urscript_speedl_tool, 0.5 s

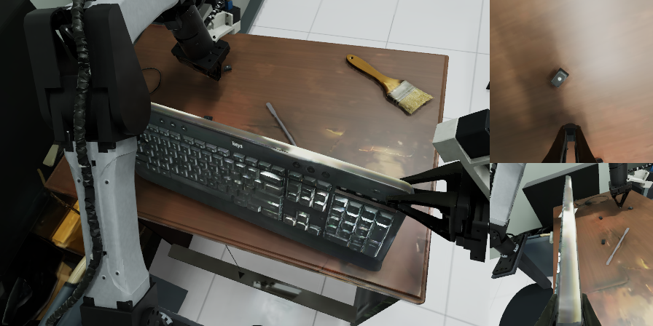R 116 401 158, -87 33 35, 44 23 87, 23. L -157 532 503, 8 99 11, 80 0 -59, 10. Camera 570, -15 87 47, 99 17 0

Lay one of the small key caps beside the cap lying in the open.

speedl(in_tool([0.000, 0.000, 0.000, 0.00, 0.00, 0.00]), a=5) # right
rq_move(222) # right
speedl(in_tool([-0.003, -0.004, 0.026, 0.00, -0.01, -0.01]), a=5) # left
rq_move(255) # left
